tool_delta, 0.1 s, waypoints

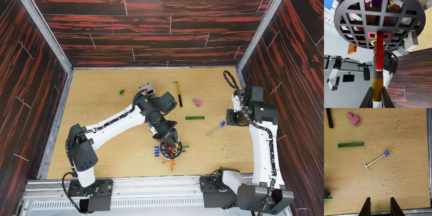R 319 707 355, 1 93 38, 100 1 -4, 26. L 67 721 245, 55 70 -45, 63 1 78, 14. Camera 936, 1 86 50, 100 -1 0

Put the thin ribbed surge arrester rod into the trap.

R500499500500500499501 L503499506501500500486
